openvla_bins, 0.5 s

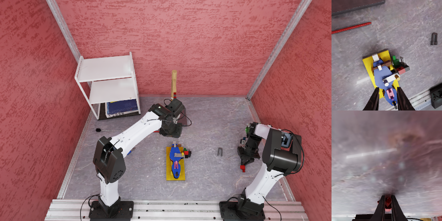R 438 298 906, -7 86 51, 99 14 -10, 9. L 47 125 821, 29 48 83, 93 7 -37, 26. Camera 901, 1 -63 -77

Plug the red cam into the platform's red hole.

121 103 104 129 128 128 0 128 128 128 128 128 128 71
